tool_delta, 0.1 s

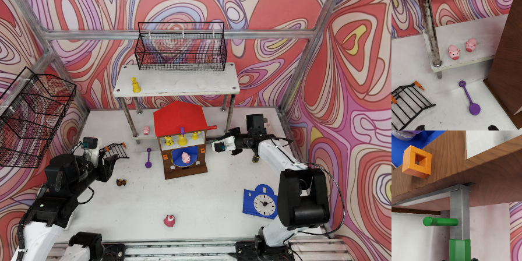R 96 705 515, -71 56 42, -14 -71 69, 14. L -310 616 382, 23 41 88, 97 0 -25, 44. Camera 873, 0 78 63, 100 1 0

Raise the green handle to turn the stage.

R500500500500499500520 L500500500500500500501
